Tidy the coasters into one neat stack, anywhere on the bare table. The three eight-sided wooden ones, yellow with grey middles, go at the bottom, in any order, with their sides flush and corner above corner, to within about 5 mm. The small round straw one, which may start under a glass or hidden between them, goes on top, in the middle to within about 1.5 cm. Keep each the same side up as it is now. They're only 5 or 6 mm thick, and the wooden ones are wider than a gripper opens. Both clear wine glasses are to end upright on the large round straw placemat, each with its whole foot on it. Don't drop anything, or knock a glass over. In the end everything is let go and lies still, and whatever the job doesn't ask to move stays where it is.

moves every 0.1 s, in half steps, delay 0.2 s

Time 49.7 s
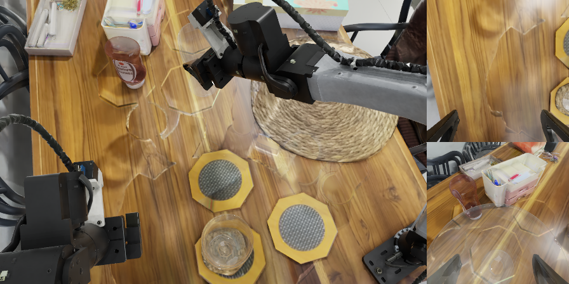C566 R491642363436552556566500575082 L453648274496593535600500510093

R500516500
R500516500
R500516500
R500518500
R501518498
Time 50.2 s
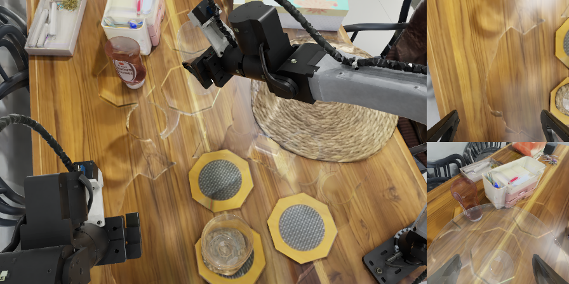C566 R491641363436551557566500575082 L453648274496593535600500510093

R501518498
R501518498
R502514501
R502514501
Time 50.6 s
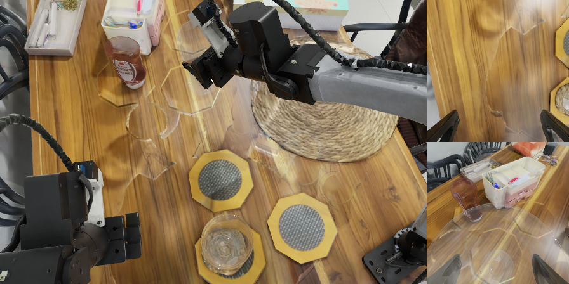C566 R491642363436551557566500575082 L453648274496593535600500510093

R500512500
R500506500
hold
hold
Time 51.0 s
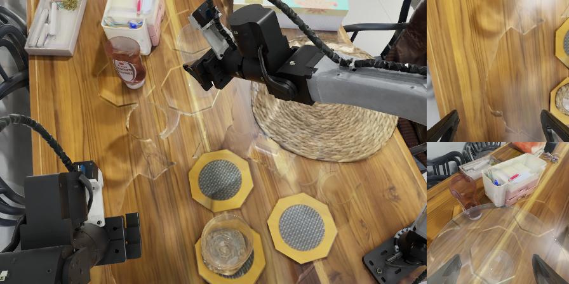C566 R491643363436552556566500575082 L453648274496593535600500510093

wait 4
R515498506500504500500
R532498511500508500500
R578498525500518500500
R618490540500528500500
R650470551503536503500
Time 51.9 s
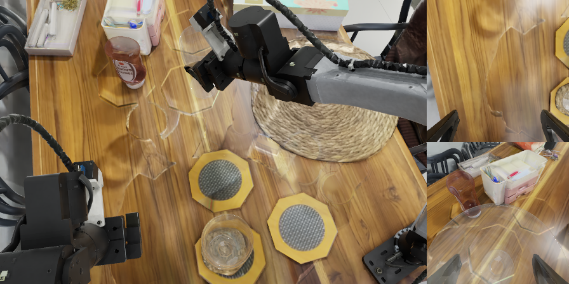C566 R493646363437554556567500574082 L453648274496593535600500510093

R660448560509540506500
R660442558510540509500
R655452557511538507500
R654464552509538506500
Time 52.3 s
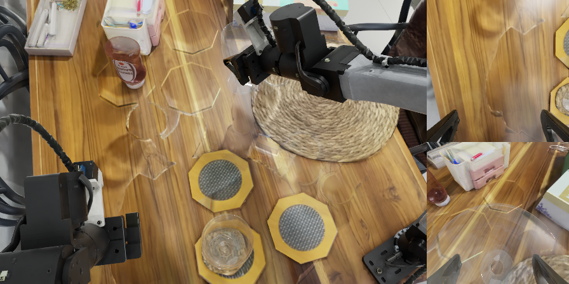C566 R516649371449557564578500562082 L453648274496593535600500510093

R652472550507536504500
R622492538507530504500
R592508527507522504500
R546518513507512504500
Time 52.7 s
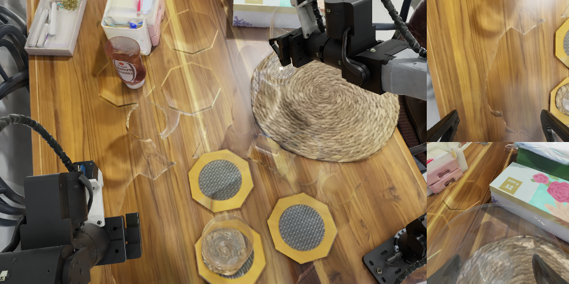C566 R542648380463556575590500544082 L453648274496593535600500510093

R514522504507504504500
R497512503507500504500
R496510507507500504500
R496506505
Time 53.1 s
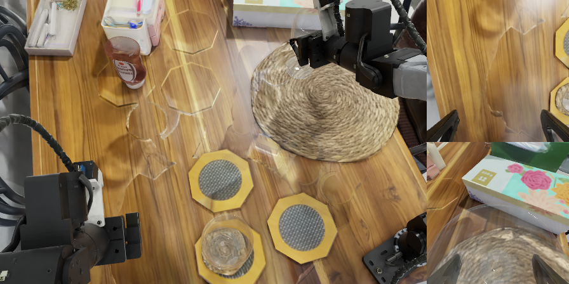C566 R552652382470555578593500537082 L453648274496593535600500510093

R497506503
hold
hold
hold
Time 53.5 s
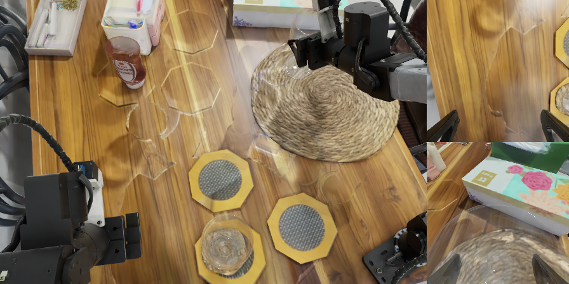C566 R552653382469553579593500537082 L453648274496593535600500510093

R500504500
R500504500
hold
hold
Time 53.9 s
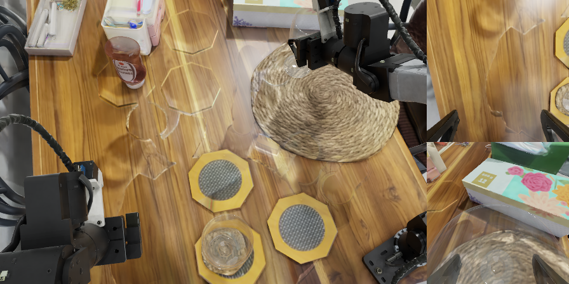C566 R552653383469552579593500537082 L453648274496593535600500510093

hold
R500500500500500500514
R500502500500500500512
R501506498498500499508
R503520490491500495500
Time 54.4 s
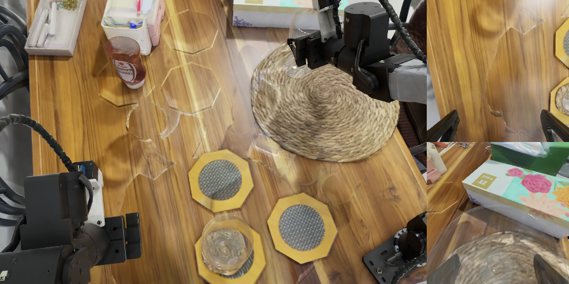C566 R551652384468550581593500537089 L453648274496593535600500510093

R506524487489500495500
R506524487489500495500
R508518479489500495500
R512508470491500495500
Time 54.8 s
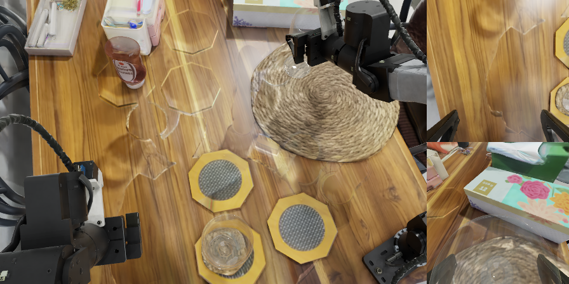C566 R551651384468548581593500537093 L453648274496593535600500510093

R523490446
R531472424
R538458407
R538454400
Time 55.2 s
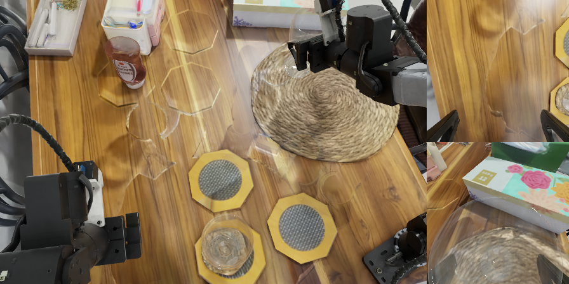C566 R553652379469553579593500537093 L453648274496593535600500510093

R519472383493486494500
R498492365485474488500
R473512348476458481500
R458526335473448478500
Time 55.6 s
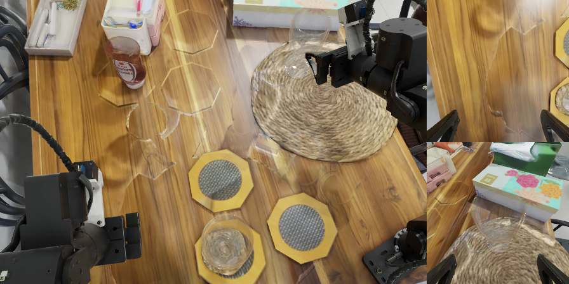C566 R558642364466550580592500539093 L453648274496593535600500510093

R455538330473442476500
R456544326473438476500
R458542327477436479500
R460538329479436484500
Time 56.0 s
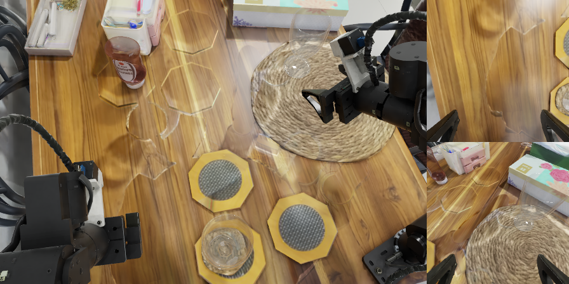C566 R550639340451557566579499561093 L453648274496593535600500510093

R461536330484436489500
R461532332489436493500
R462528334494438498500
R461522340497440503500
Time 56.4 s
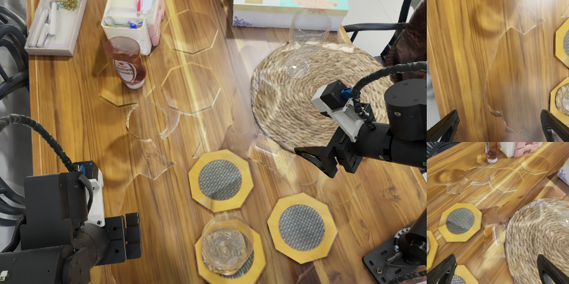C566 R541641314434562542554501584093 L453648274496593535600500510093

R462518351500446508500 L474500495500490500500
R463514363501454511500 L449500488498482499500
R465508391504466516500 L409500477500468500500
R467498416505476518500 L382500468500458500500
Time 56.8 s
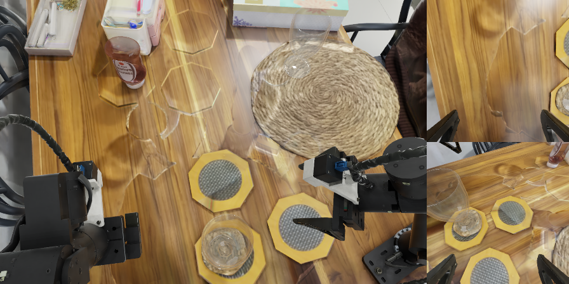C566 R533642286421559513518502598093 L452648273496593535599500511093

R473488453505488520500 L400500471500464500500
R476484473504496518500 L431500479500474500500
R483488493503502513500 L469500492500488500500
R488492499502502509500 L486498498
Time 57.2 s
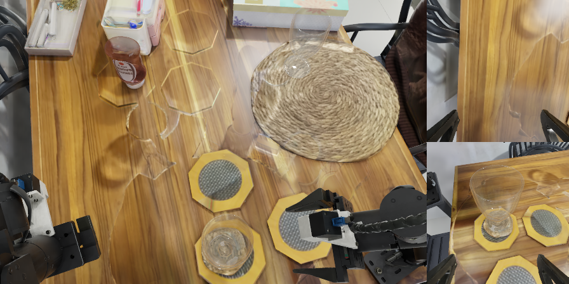C566 R529644270416555498499502600093 L435648269488594533595500532093

R492498506503504505500 L492498500
R494500507 L494498500
R496502505 L493498502
R496504505 L493498502
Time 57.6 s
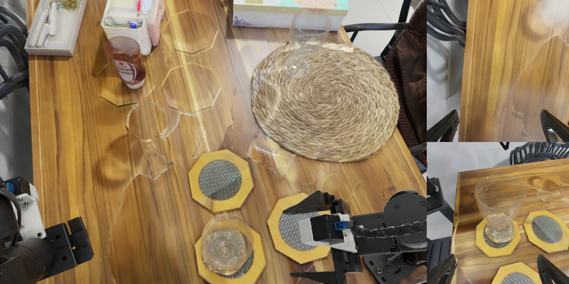C566 R528642269414552498499501600093 L434648268488594533594500534093

R497504503 L496500501
L497498503
hold
hold
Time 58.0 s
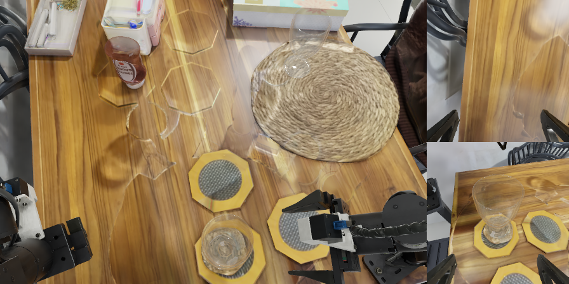C566 R527643270414551500500500600093 L433648268488594533594500535093

hold
hold
hold
hold
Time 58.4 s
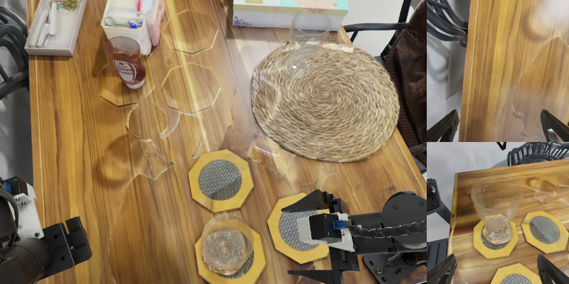C566 R527643270414551500500500600093 L433647268487593533594500535093

hold
hold
hold
hold
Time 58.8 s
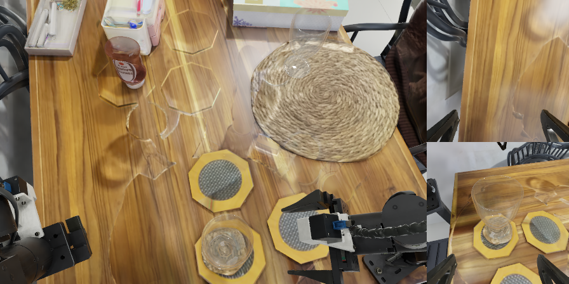C566 R527643270414551500500500600093 L433648268487594533594500535093

R490504499
R480508499
R451518499
R428522499
R411518501
R407506499499500510500
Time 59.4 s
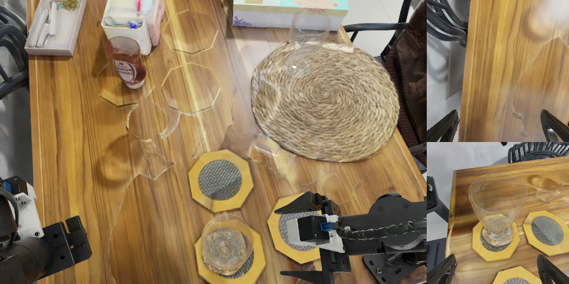C566 R523646270416554500500500600093 L433648268487594533594500535093

R409482500500500516500
R411460501500500523500
R421450501499500525500
R435460501499500518500
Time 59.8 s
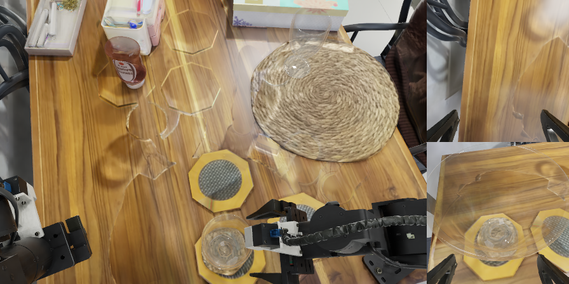C566 R513657270420560500500500600093 L433648268488594533594500535093

R454466502500500515500
R465470501499500512500
R475472501499500510500
R481474501500500508500
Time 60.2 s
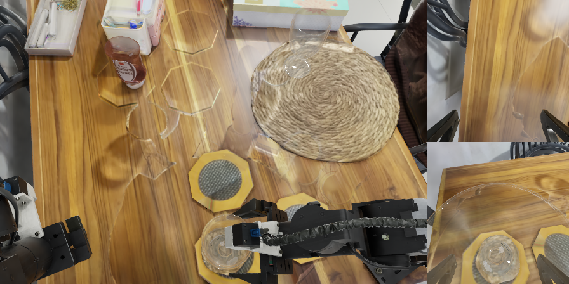C566 R505655269417556500500500600093 L433648268487594533594500535093

R483476502500500508495
R485476502500500506495
R485478502500500506490
R487480503498500506490
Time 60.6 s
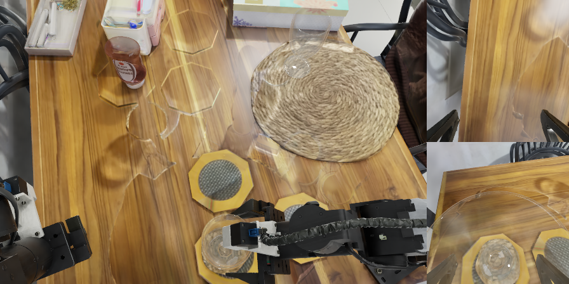C566 R504654269416554500500500600090 L433648268488594533594500535093

R489484501499500504490
R493488502499500504490
R494488500499500504495
R494488500499500504495
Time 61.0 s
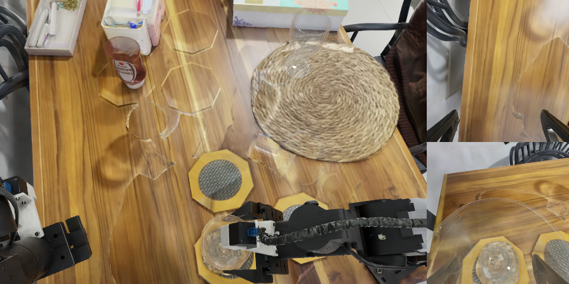C566 R503653269415553500500500600082 L433648268488594533594500535093

R494476500501500504495
R496464501501500504505
R496440501
R496418501500500506500
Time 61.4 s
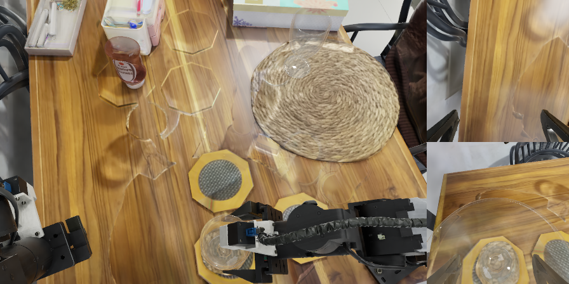C566 R502653269416554500500500600082 L433648268488594533594500535093

R496412501499500510500
R496422499501500513500
R501450498500500508500
R502474499
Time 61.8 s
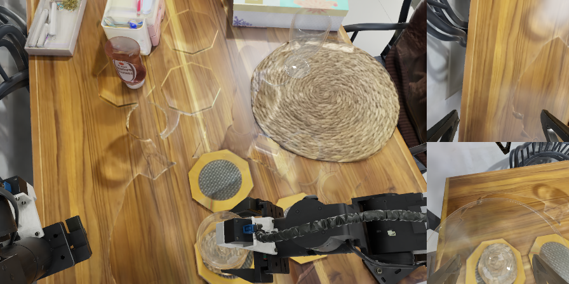C566 R502645269417555500500500600082 L433648268488594533594500535093

R501478502500500506500
R498472501499500510500
R494466500501500513500
R494466500501500513500
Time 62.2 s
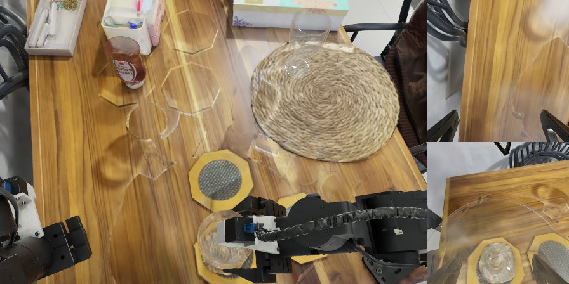C566 R503645269418557500500500600082 L433648269488594533594500535093

R494466500501500513500
R494470500499500512500
R494478500500500508500
R494484500500500506500
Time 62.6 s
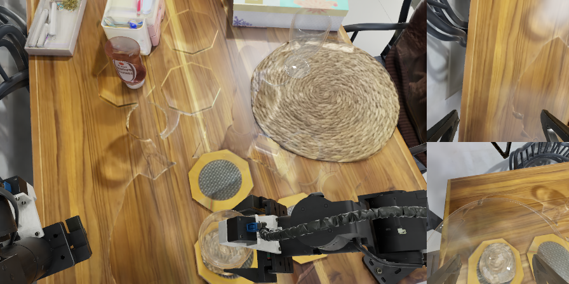C566 R503643269417555500500500600082 L433648269488594533594500535093

R494490500
R496494501
hold
hold
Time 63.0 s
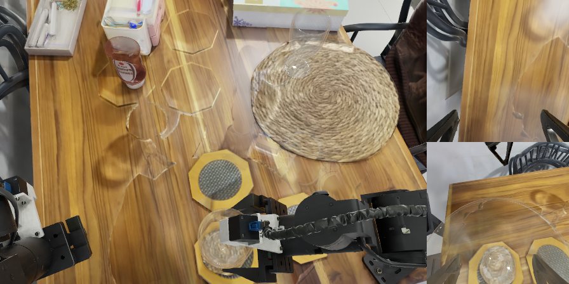C566 R502641269415553500500500600082 L433648269488594533594500535093

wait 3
R509502511500504500500
R519502522500510500500
R545504554500522500500
R570514579499534498500
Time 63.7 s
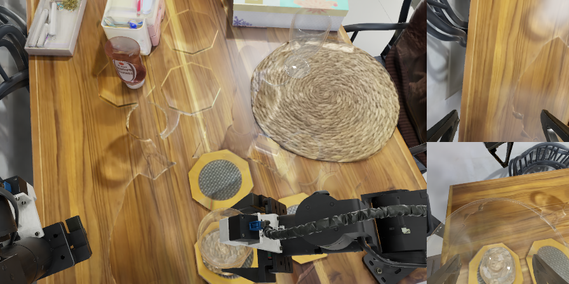C566 R502640270415552500500500600082 L433648269488594533594500535093

R594530604498546491500
R602548611498550485500
R606558612496552482500
R609562611495552480500
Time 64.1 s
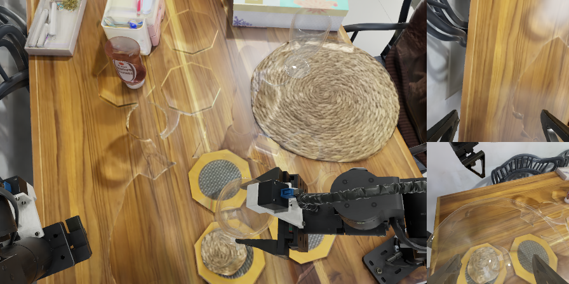C566 R510634282412545514516501599082 L433648269488594533594500535093

R609562609493550479500
R608560606493550481500
R605560601490548483500
R603562594488544482500
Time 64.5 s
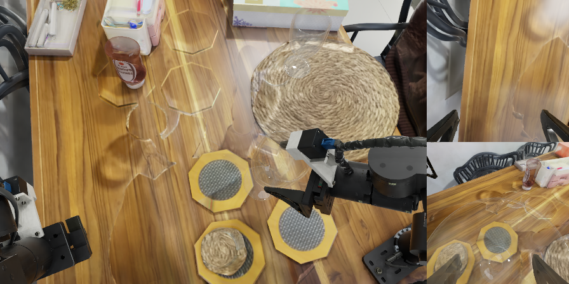C566 R525634301419544539544501590082 L433648269488594533594500535093

R599560591488542482500
R596558588488540484500
R593556585489538487500
R591556585489536489500
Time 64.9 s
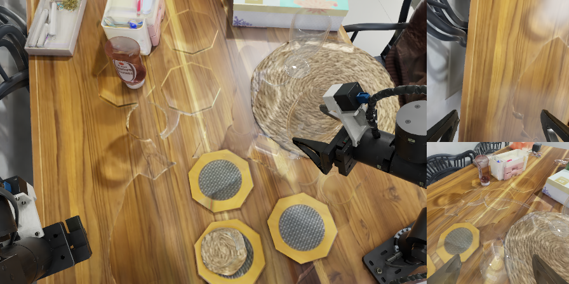C566 R542635321435546561569501572082 L433648269488594533594500535093

R588554588488536491500
R583546591491536494500
R581536592493536496500
R579522596497536497500
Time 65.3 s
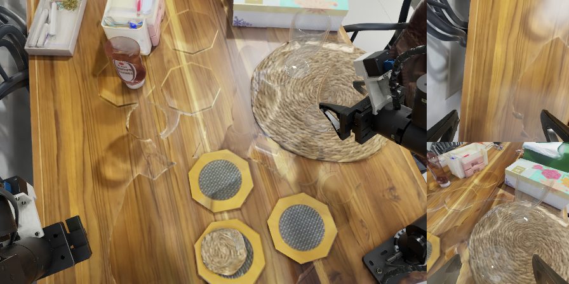C566 R559639337455550574586501552082 L433648269488594533594500535093

R580508603501538498500
R581498607504540499500
R568514591506536500500
R559536572506530500500
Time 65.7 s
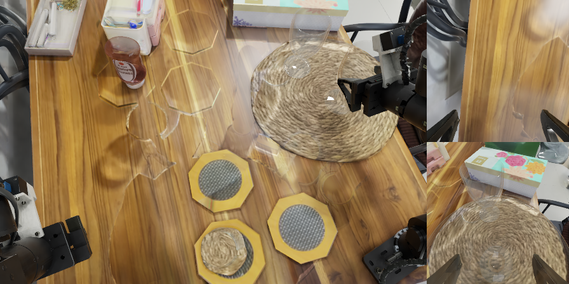C566 R573644352473555579595501531082 L433648269488594533594500535093

R535552541504520501500
R520558518501512502500
R510554501498506501500
R507548496496504501500
